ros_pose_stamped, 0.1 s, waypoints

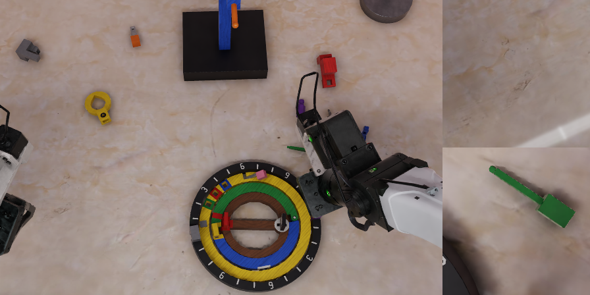R 271 -161 29, 34 12 -93, 39 -92 2, 0. L 200 283 131, 38 -18 -91, -41 -91 1, 31. Camera -6 -1 845, 39 0 -92, 0 -100 0
right_pose: {position: {x: 0.2705, y: -0.1607, z: 0.0290}, orientation: {x: -0.964, y: -0.195, z: -0.180, w: 0.027}}
right_gripper: {position: 0.0000}
left_pose: {position: {x: 0.1996, y: 0.2827, z: 0.1314}, orientation: {x: 0.954, y: -0.206, z: 0.212, w: 0.050}}
left_gripper: {position: 0.0305}

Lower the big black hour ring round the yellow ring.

right_pose: {position: {x: 0.2623, y: -0.1544, z: 0.0176}, orientation: {x: -0.963, y: -0.202, z: -0.171, w: 0.039}}
left_pose: {position: {x: 0.2000, y: 0.2832, z: 0.1316}, orientation: {x: 0.955, y: -0.207, z: 0.209, w: 0.047}}
left_gripper: {position: 0.0297}
